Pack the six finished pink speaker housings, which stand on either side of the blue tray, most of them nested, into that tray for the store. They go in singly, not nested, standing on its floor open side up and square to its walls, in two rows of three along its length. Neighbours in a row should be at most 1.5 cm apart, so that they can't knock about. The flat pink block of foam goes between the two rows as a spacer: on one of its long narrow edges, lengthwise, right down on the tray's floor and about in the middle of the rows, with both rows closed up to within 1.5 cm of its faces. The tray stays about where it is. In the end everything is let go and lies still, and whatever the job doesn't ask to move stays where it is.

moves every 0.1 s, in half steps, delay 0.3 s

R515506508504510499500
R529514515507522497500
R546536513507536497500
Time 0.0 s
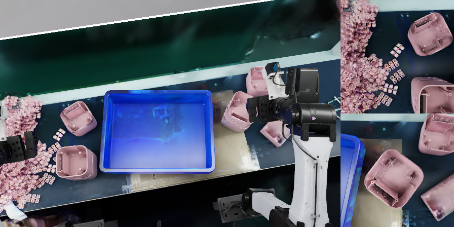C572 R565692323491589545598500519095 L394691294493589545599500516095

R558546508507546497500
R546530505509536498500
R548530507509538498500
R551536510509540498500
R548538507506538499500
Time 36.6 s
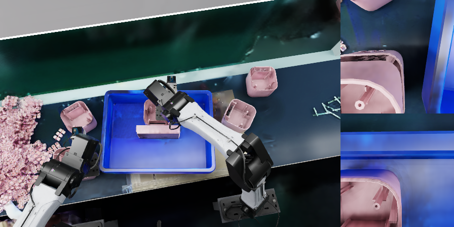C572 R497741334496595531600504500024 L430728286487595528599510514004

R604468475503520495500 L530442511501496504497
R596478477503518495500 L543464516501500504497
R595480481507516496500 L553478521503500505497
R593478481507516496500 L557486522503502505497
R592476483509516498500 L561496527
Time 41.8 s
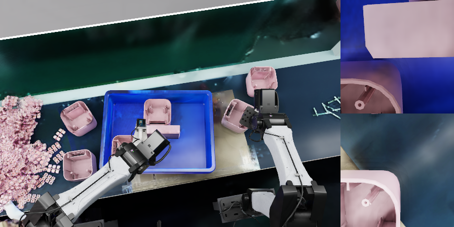C572 R572747326510595531589506455025 L472746298490595531599511499004

R498514500 L502508500
R499512498 L499506498
R499512498 L497506497
R499512498 L497506497
R499512498
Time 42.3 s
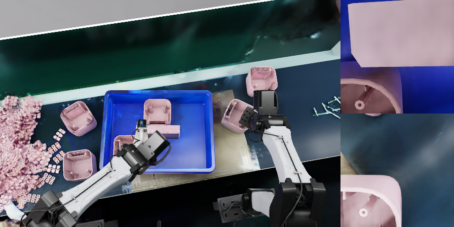C572 R572749327510594533589506455025 L473749299491594532600509499004

R499510498
R499506498
R499504498500500500475 L500502498498502501523
R499502498500500500475 L500502498498502501523
R500502498500500500490 L501502496498502501517
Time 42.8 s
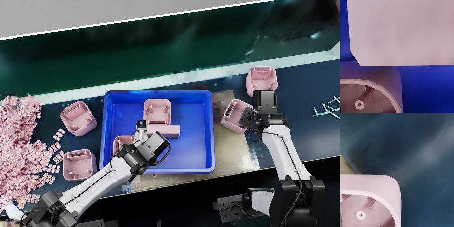C572 R572750327509594531589506455025 L472749298491594532600509499004

hold
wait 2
R498484489496498499498 L492478490495500503500
R499466479492498498498 L484452482492500506500
R497434477492496500498 L498412491496510501500
R499404477492496500498 L515378506501520494500
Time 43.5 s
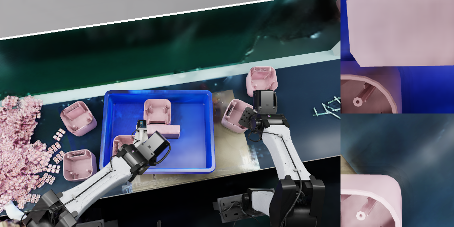C572 R572750327509594531589506455003 L472749298491594532600510499026

R494382490500494500498 L497384512505530487500
R487378495504490499498 L469402511505536487500
R484392490502490500498 L445428507502538490500
R477402493500490500498 L434452509502542492500
R469404499502488500498 L437468506501550494500
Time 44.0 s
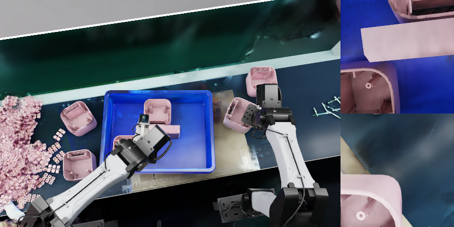C572 R572738326509596528590504457003 L473736300495595532599508491026

R468414505502488500498 L447476506504548493500
R455432510502486499498 L452470513509550490500
R438448512502484499498 L451468517513554489500
R436458511502486499498 L455468516513550489500
R431466512504488499498 L453470516515550489500
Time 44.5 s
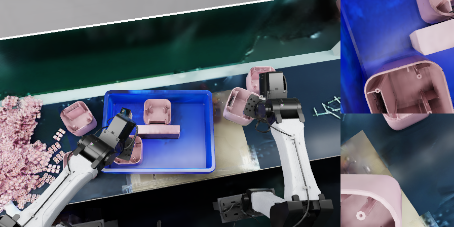C572 R567721328507595532593505463003 L457729302504595530596505471026

R431472514507488497498 L455472516515552489500
R427478514507488497498 L453474516515552489500
R424480517506486499498 L446474518515552489500
R423478521506486499498 L447474516515554489500
R425478521508486500498 L451476515515552489500
